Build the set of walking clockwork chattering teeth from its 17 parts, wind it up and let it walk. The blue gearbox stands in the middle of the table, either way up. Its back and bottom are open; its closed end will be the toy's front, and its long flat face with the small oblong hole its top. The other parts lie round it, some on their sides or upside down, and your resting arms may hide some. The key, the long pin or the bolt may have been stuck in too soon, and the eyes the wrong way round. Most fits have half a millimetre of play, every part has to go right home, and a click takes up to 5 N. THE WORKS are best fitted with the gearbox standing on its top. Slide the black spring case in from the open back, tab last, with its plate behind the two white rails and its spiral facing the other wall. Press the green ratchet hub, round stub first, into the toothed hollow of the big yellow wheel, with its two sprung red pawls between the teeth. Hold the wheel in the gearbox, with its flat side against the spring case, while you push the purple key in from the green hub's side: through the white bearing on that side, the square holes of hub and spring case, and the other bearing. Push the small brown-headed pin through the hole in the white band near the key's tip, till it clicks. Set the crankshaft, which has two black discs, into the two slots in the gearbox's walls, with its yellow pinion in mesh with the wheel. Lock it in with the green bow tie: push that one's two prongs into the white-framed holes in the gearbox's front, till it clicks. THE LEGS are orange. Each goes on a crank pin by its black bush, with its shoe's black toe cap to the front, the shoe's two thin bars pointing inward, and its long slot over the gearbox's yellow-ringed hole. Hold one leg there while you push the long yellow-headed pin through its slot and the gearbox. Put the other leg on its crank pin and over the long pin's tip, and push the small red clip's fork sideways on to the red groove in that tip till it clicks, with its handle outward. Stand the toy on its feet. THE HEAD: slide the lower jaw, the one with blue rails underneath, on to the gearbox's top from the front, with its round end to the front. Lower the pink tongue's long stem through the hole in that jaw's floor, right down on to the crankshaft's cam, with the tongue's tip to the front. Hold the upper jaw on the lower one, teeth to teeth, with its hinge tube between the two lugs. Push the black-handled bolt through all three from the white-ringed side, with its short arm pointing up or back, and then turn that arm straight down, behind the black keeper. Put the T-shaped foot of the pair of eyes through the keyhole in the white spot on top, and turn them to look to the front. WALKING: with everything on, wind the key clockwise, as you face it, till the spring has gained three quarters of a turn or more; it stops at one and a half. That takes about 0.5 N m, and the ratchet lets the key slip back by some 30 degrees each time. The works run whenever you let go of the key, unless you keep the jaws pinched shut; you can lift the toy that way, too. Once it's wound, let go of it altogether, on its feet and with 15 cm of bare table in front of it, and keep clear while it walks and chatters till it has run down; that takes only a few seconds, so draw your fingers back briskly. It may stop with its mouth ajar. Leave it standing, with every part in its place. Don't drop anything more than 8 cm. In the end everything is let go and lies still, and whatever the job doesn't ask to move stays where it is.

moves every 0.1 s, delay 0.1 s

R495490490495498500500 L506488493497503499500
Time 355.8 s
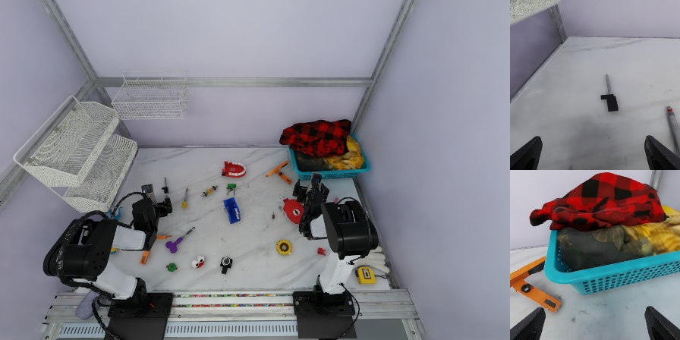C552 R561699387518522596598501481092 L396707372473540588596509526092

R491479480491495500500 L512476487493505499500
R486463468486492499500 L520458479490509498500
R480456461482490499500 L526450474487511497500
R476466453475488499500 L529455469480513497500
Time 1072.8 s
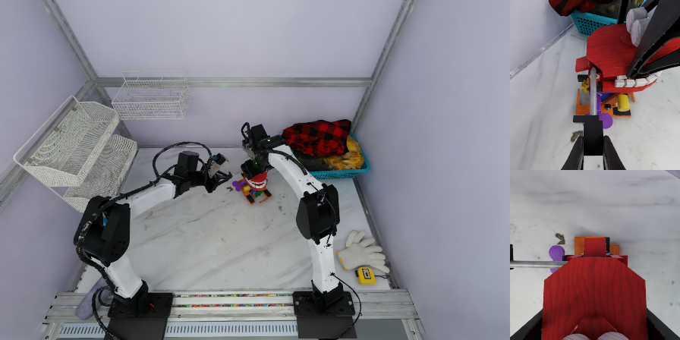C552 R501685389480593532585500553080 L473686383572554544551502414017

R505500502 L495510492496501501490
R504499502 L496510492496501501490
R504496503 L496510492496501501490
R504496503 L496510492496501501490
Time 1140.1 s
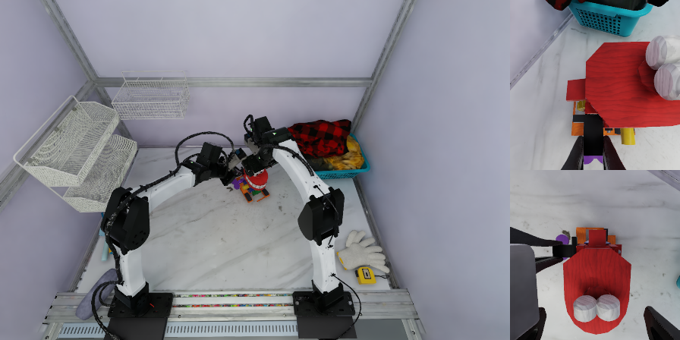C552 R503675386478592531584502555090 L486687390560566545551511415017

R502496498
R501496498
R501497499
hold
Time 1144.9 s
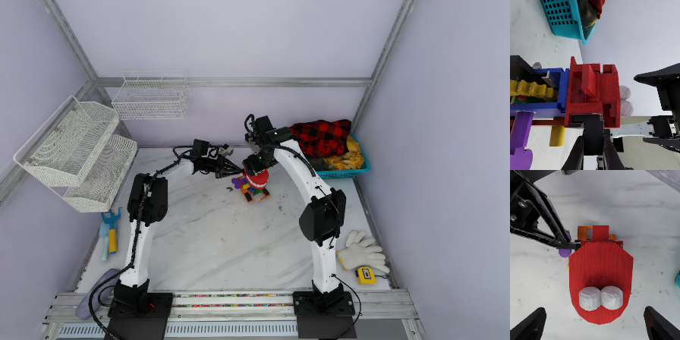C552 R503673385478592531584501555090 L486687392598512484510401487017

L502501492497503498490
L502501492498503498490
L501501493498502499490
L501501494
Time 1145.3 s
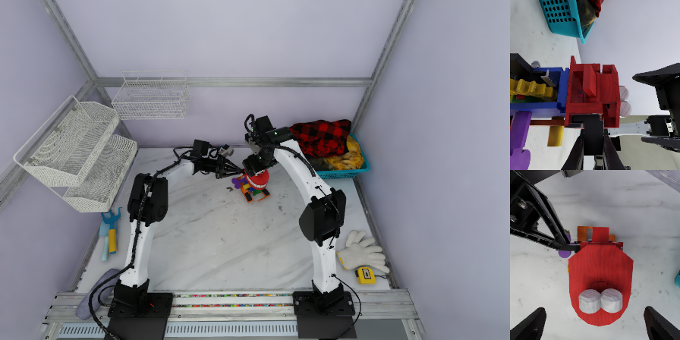C552 R503673385478592531584501555090 L486687392598511483509401488017

L501502495
L501502496
L501502498
L501502499
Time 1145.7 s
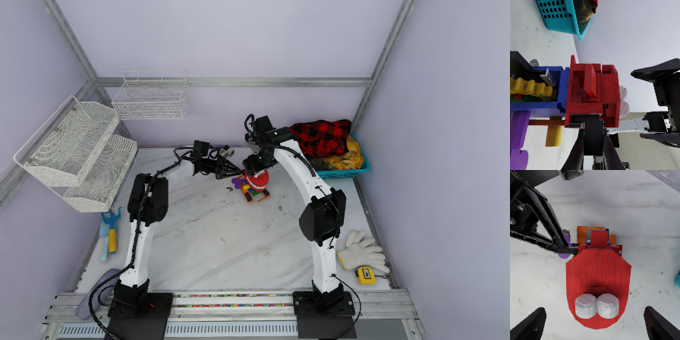C552 R503673385478592531584501555090 L486687391598509481506401488017

L501502499
L501502499
L502500499499500501514
L503498499501502499512
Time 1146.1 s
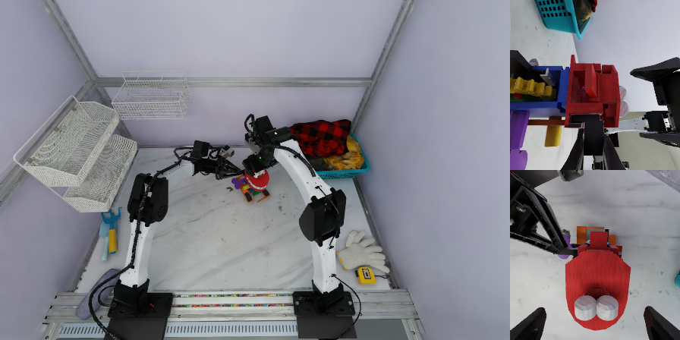C552 R503673385478592531584501555090 L487686390598509480506401488017

L502498500501501499510
L498496505504500498500
L494495509505499498500
L492495511506498498500
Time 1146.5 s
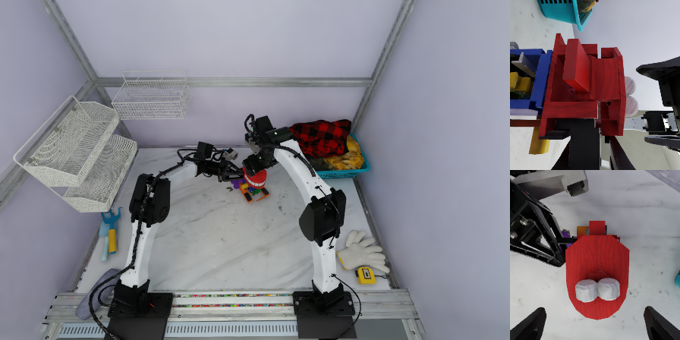C552 R503673385478592531584501555090 L489687387597509477508401493028

L492495511506498498500
L492494512507498497500
L494494510507499497500
L495495509506499498500
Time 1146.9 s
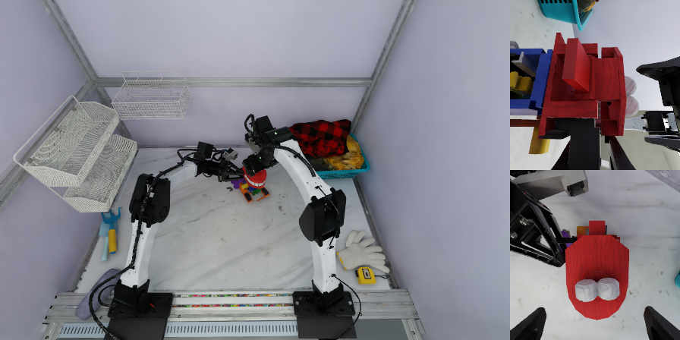C552 R503673385478592531584501555090 L489687387597509477507401492028

L495496508504499498500
L496496507503499498500
L496496505503500499500
L498496503
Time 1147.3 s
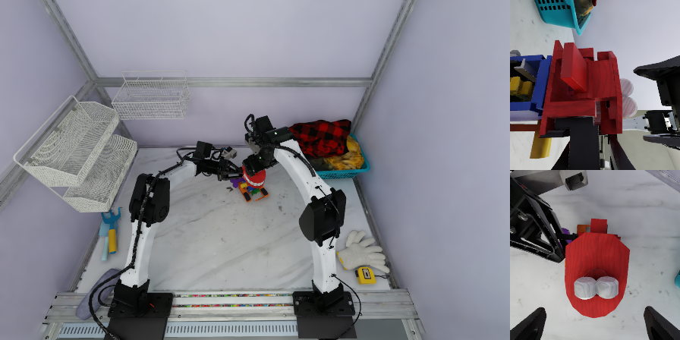C552 R503673385478592531584501555090 L488687389597509479507401489028

L500497500
L501499497
L501500496
L501499497
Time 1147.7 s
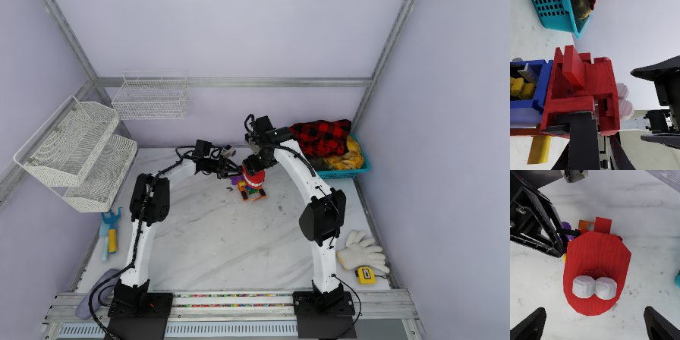C552 R503673385478592531584501555090 L488686390597509479506401486028

L501499497
L501499497
L501499498
hold
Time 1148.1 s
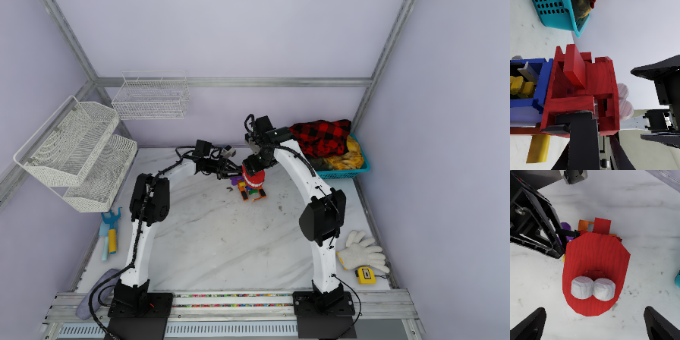C552 R503673385478592531584501555090 L488686389597509479506401487028

hold
hold
R503499494499502505500 L491499502500500500515
R506499488498504510500 L480498504500499500515
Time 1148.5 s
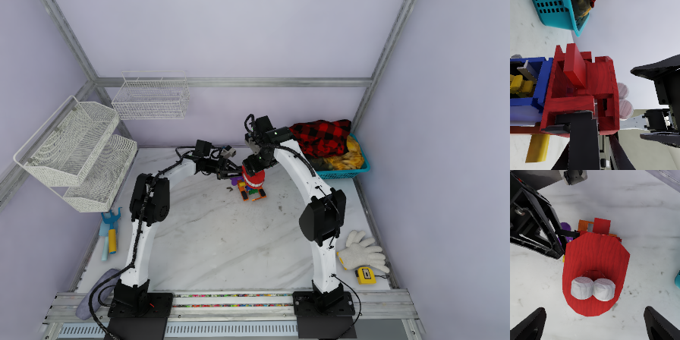C552 R503674385478592531584502555090 L488686389597508478506401487031

R508496483498506516500 L470499504499499501509
R507484484501508522500 L462504502498498501500
R502478487503509527500 L459505490497495505500
R499480490503510529500 L461505476496493508500
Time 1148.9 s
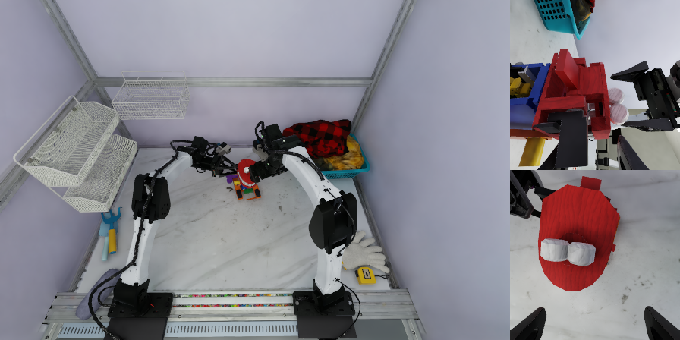C552 R508678378470591526586515548090 L481685392597511480508401485043

R496485492501510530500 L468507471496487510500
R495487493500509530500 L476504475501483512500
R494488495500509530500 L483507492505478510500
R494486496501509531500 L488513511506474507500
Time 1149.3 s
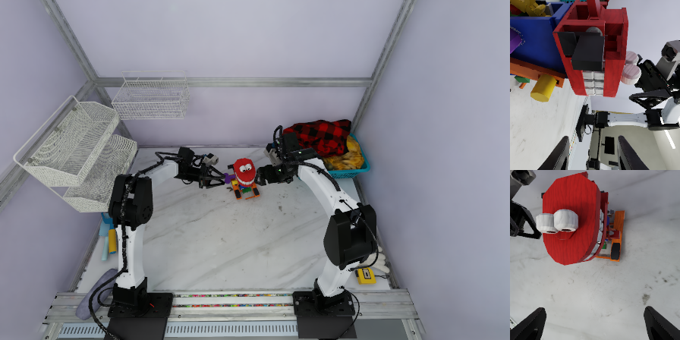C552 R511679374451582529585537537090 L471687380598515488515401495043

R493485497502509531500 L491522524503471502500
R493485498502509531500 L492527529500468497500
R492484501502509531500 L495523534501468491500
R493484503502508531500 L497518538502468486500
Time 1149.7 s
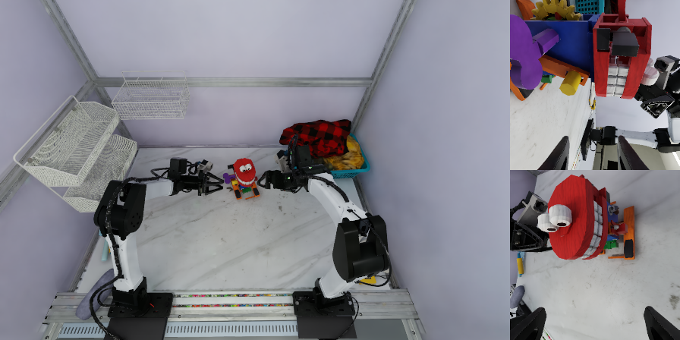C552 R513681371436569533576560525090 L469694380598517506518402498043

R493484505503508531500 L500520540502471483500
R494484505503508530500 L502526538499474482500
R493484506504508530500 L500518528499479485500
R493482508504509530500 L500503517501485489500
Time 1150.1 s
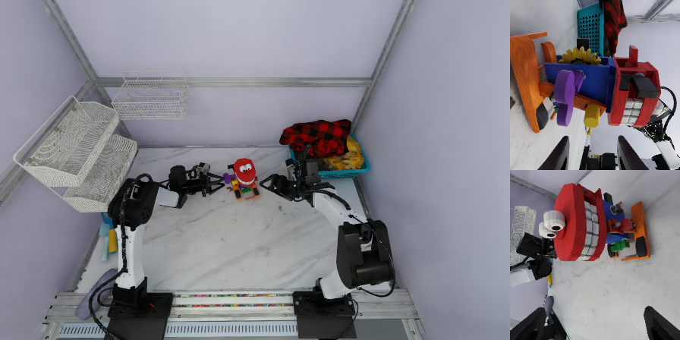C552 R513685369424552539561579513090 L469702389597508525507400502043

R494482510505509530500 L497486512504488493500
R494481512505509530500 L496486510504490495500
R495483514505509530500 L497493508502491497500
R495488515504509530500 L497495508502492497500
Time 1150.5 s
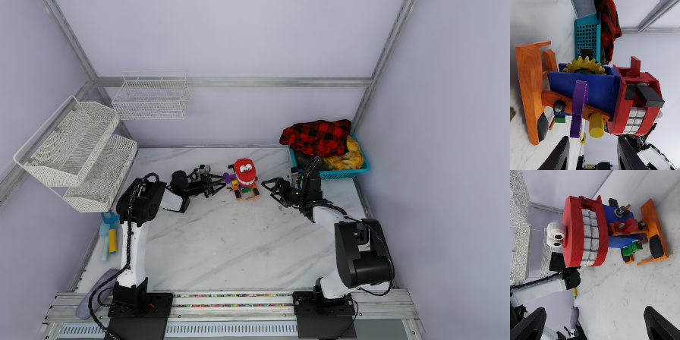C552 R512687370418533547539592504090 L469702391596502529501400502043

R496488515504509528500 L497496507503493498500
R496484515506508525500 L497497506503494499500
R497479515508507522500 L497499505502495499500
R498477511509505515500 L498501503501497500500
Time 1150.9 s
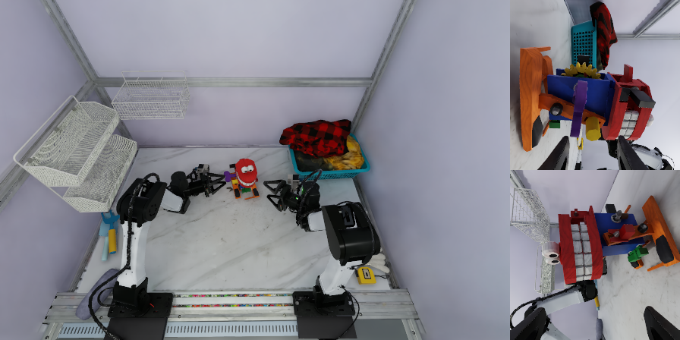C552 R512692373417516554516599496090 L469701392594500534499400501043

R497479508508505512500 L499501502
R497483508507505510500 L500504500
R496492508505505510500 L500505499
R497498509503505510500 L500505499
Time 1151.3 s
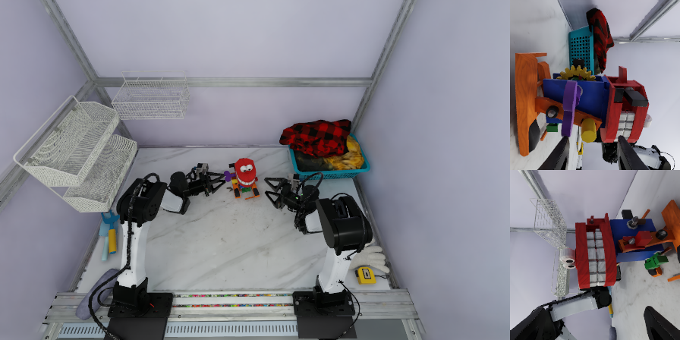C552 R511689375418504558505600500090 L468700393593498536499400499043

R498495508504504508500 L500505499
R499490506505503506500 L500505499
R499486505506503504500 L500505499
R499487504506502503500 L500504499
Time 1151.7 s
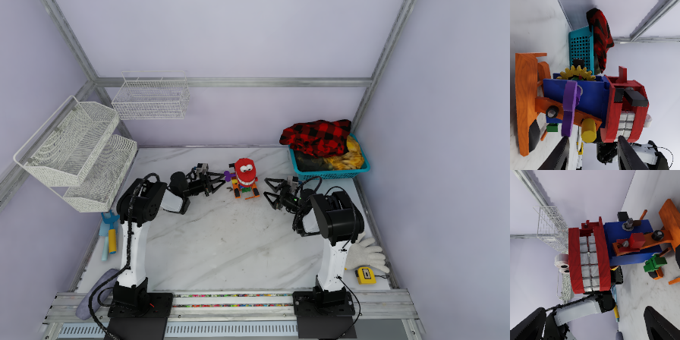C552 R511691376420500559499600498090 L468700393593498536499400499043

R498491504505502502500 L500504499
R498492503504502501500 L500503499
R498494503503501501500 L500502499
R500496503
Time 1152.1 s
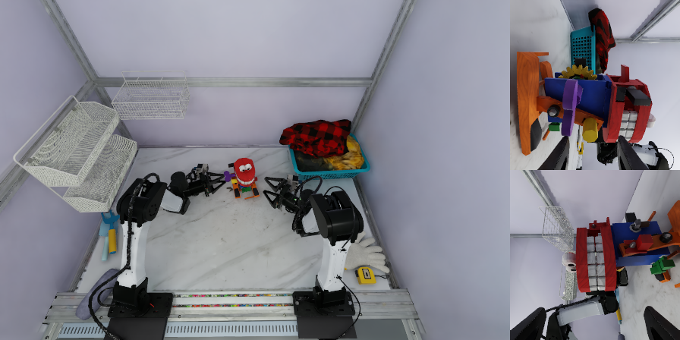C552 R510690377420498560497600501090 L469701393593499536499400500043

R500497503
R500498502
R500498501
hold
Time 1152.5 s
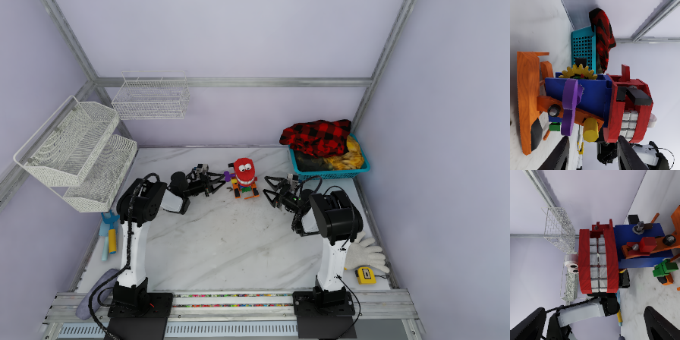C552 R510689377421496561497600502090 L469701393593500536500400500043

hold
R492499502501503500500
R484500503501506500500
R477500505501508500500
R476501507502510500500
R481501510502512499500
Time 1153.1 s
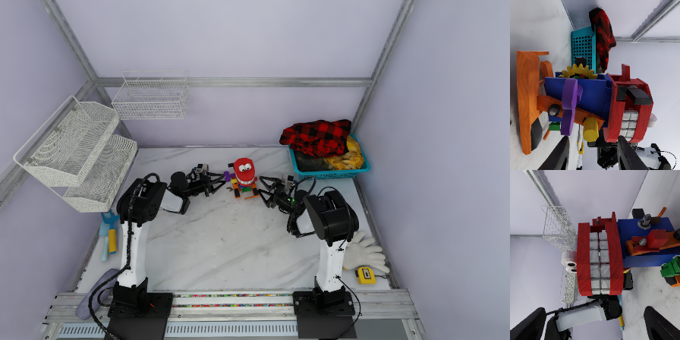C552 R504689377422496563496600502090 L469701393593500536500400500043

R485501511502512499500
R492500510502511499500
R496501512501508498500
R497503512501506498500
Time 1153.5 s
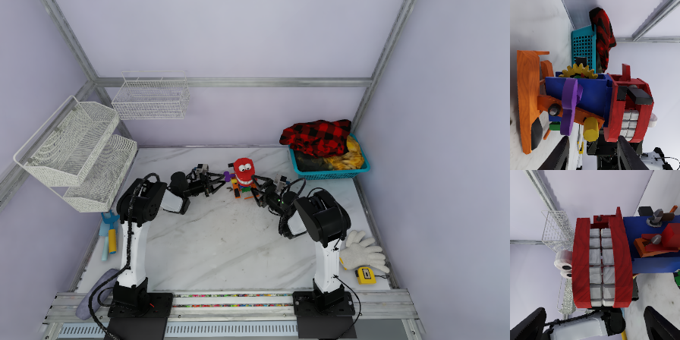C552 R497688379428494569496600504090 L469701392593500536500400500043

R496503512500504498500
R496506507499502498500
R496508506498501497500
R495509506497500497500
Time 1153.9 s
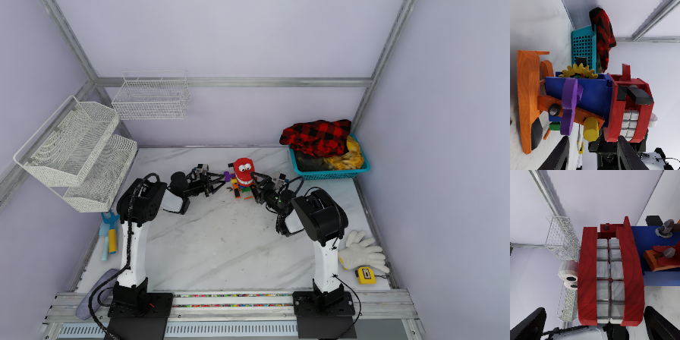C552 R496687382430492571495600507090 L469701392593500536500400500043

R493509507497500497500
R493509507497500497500
R495511504497500497500
R497511502497500497500
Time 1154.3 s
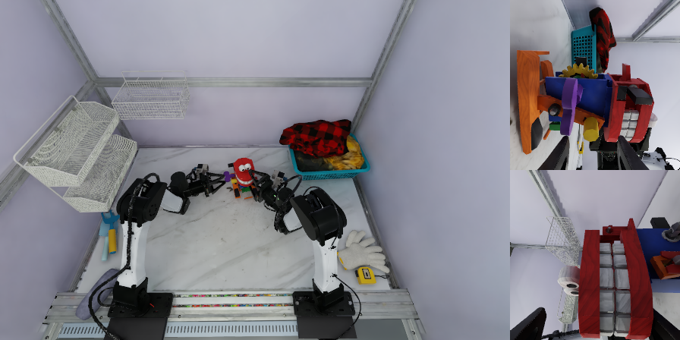C552 R495686384430491571495600507090 L469701392593500536500400500043

R499511501497500497500
R499510500497500497500
R499510500497500497500
R499509500497500497500
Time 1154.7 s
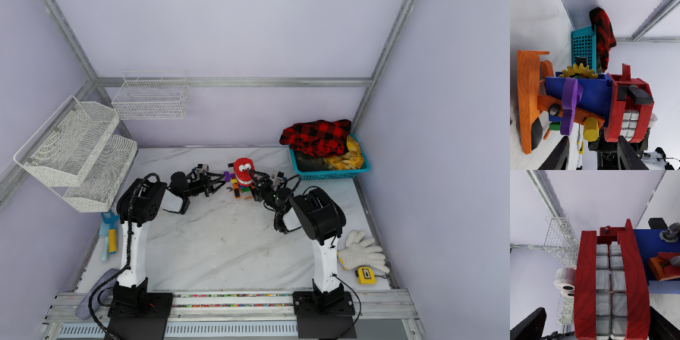C552 R495687384430492571496600507090 L469701392593500536500400500043

R499506500
R499504500
hold
hold
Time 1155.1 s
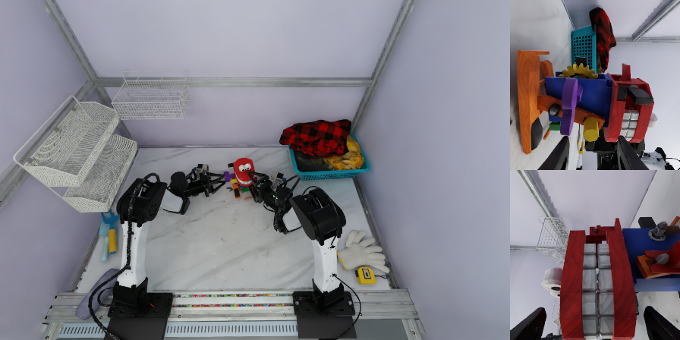C552 R494689385430496572498600504090 L469701392593500536500400500043

R500498500
R500498500
R500497500
R500498500
R500498500
R500498500
R500498500
R500498500
R500498500
R500498500
R500498500
R500498500
R500498500
R500498500
R500498500
R500499500501500500460
R500500500501500500460
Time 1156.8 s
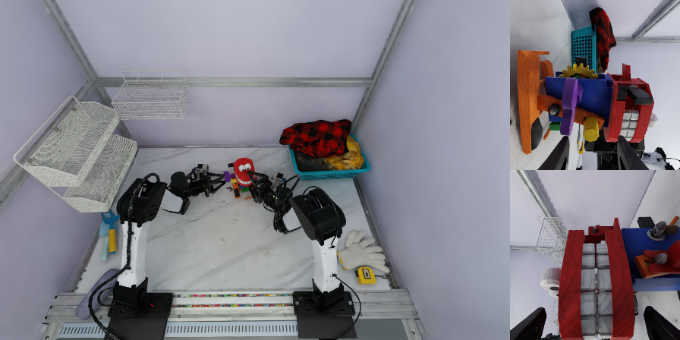C552 R494690384430496572498600504081 L469701392593500536500400500043

R500500500501500500460
R500499500501500501460
R500499500501500501460
R500499500501500501460
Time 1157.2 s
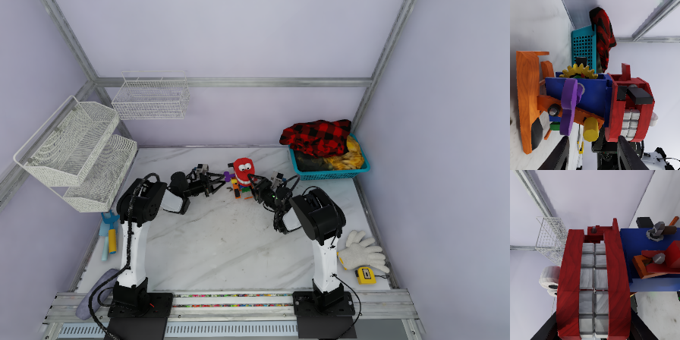C552 R494690385430497572499600503053 L469701392593500536500400500043

hold
hold
hold
hold
hold
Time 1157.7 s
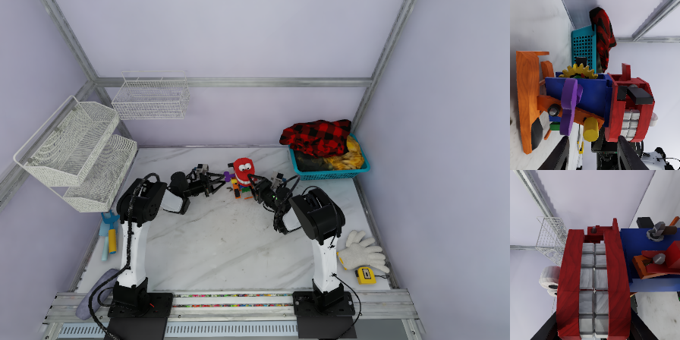C552 R494690384430496572498600504053 L469701392593500536500400500043

R499492501
R498485503500500499490
R497479504
R496473504
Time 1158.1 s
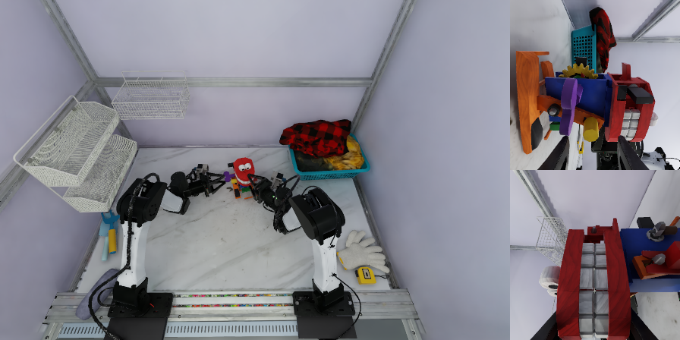C552 R494690385430497572499600503053 L469701392593500536500400500043

R496468504500500499490
R496463504
R497465503
R498467501505500501490
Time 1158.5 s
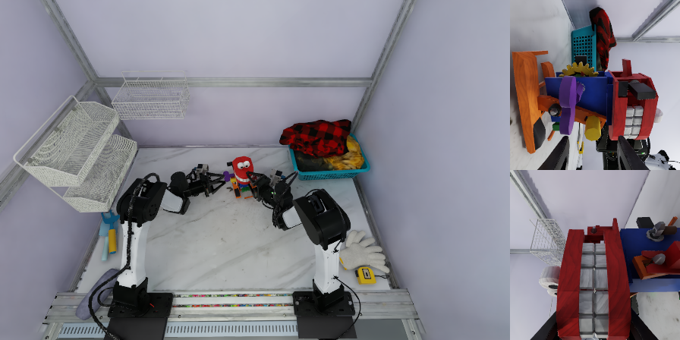C552 R493688386430503572502600498053 L469701392593500536500400500043

R499469500506500502490
R499469500507500502490
R499469500507499502490
R499469500507499503490
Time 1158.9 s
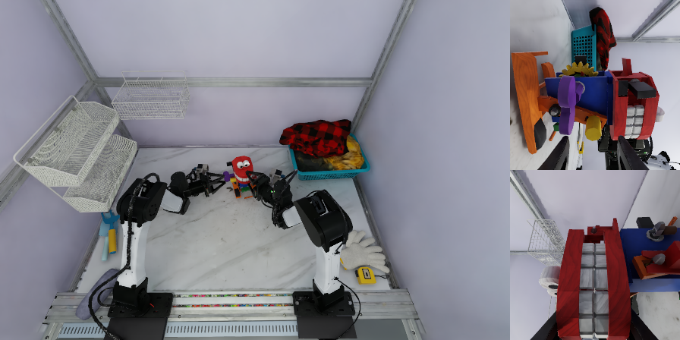C552 R493688386431505572503600496053 L469701392593500536500400500043

R500470500507499503490
R500472500508500503490
R499473501508500503490
R499474501509499504490
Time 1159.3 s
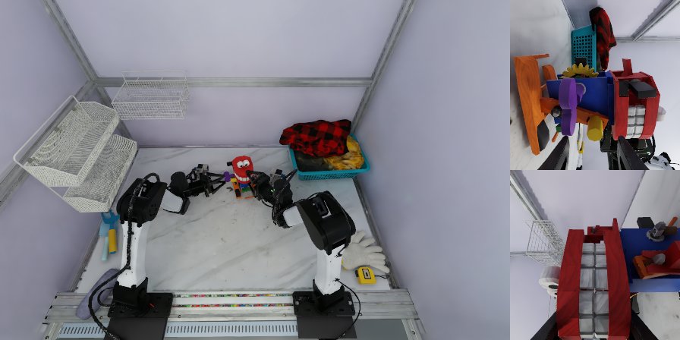C552 R493687386431507572504600494053 L469701392593500535500400500043

R499475501509499504490
R499477501509499504490
R499478501508500503490
R500479500508500503490
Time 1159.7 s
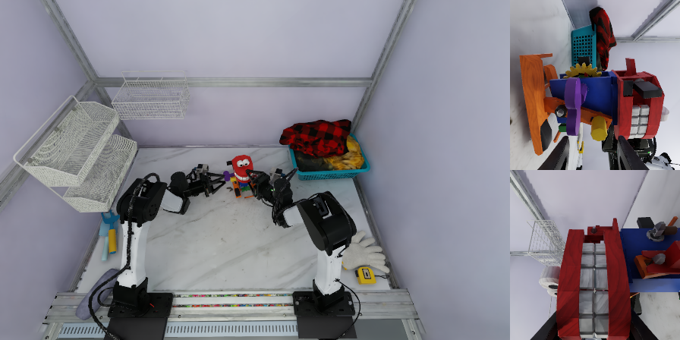C552 R493686386431506572503600495053 L469701392593500535500400500043

R500481500507500503490
R500485500507500503490
R500488500506500502490
R500489500506500502490
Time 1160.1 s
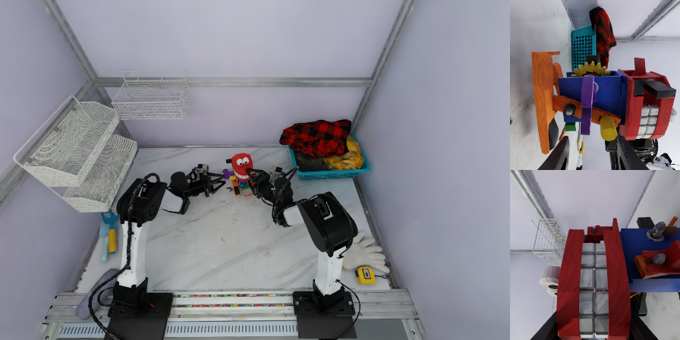C552 R493683386430504572503600497053 L469701392593500535500400500043

R501490500505500502490
R501490500505500502490 L503501506501502500487
R501489500506500502490 L505501511503505500487
R501489501506500502490 L506501516504507500492
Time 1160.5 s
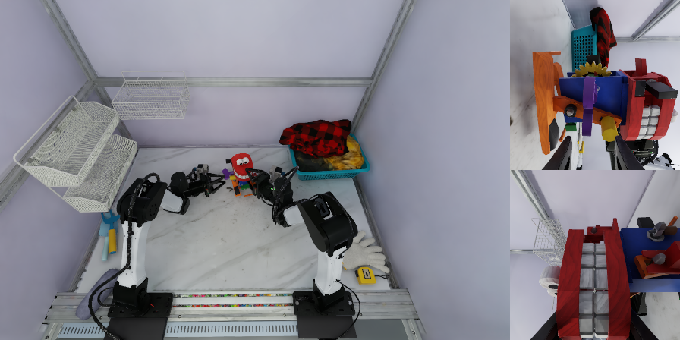C552 R493683386430504571503600497053 L469701393594500535500400500034

R501489501505501502490 L506499515504508500500
R501489500505501502490 L506498511503507500500
R501489500506501502490 L504499507502506500500
R501489501505501502490 L503500507501505500500
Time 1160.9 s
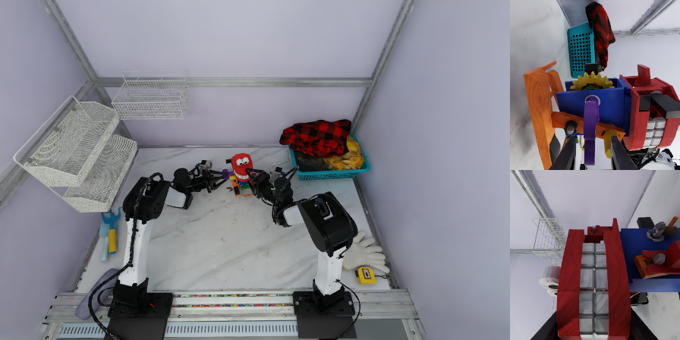C552 R492683386430504571503600497053 L471702397596497529498400495031

R501489501505501502490 L503500508501505501500
R501489500505500502490 L503500509501505501500
R500489500505500502490 L503500510501505501500
R500489500505500502490 L501500508501504501500
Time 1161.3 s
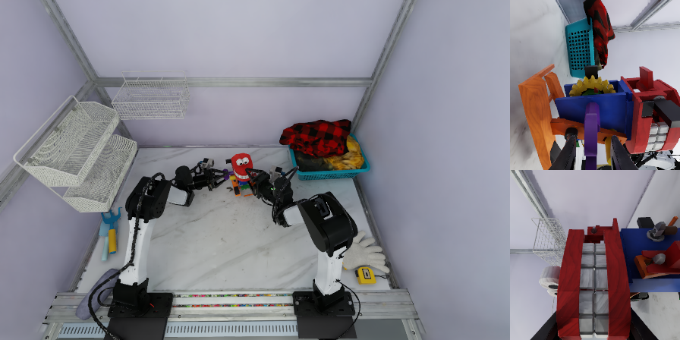C552 R492683386430504571503600497053 L472702399597497525498400494031

R500489500505500502490 L500501505
R500489500505500502490 L499500503
R500489500505500502490 L499499503
R500489500505500503490 L498499504
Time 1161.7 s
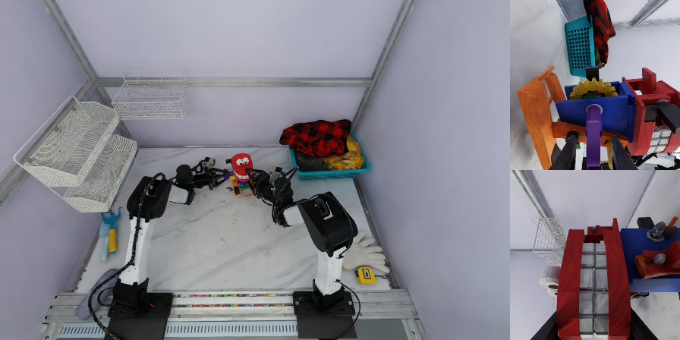C552 R492683386430504571503600497053 L473702399597497523498400494031

R500489500505500503490 L498499504
R501489500505500503490 L498499504
R500489500505500503490 L499500503
R500489500505500503490
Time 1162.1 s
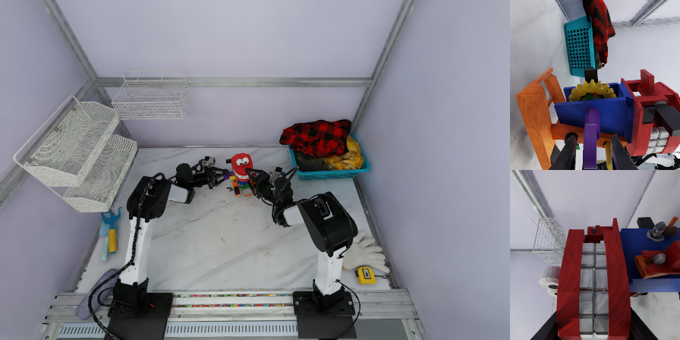C552 R492683386430504571503600497053 L473702400597497522498400493031

R500489500505500503490
R500489500505500503490
R500489500505500503490
R500489500505500503490
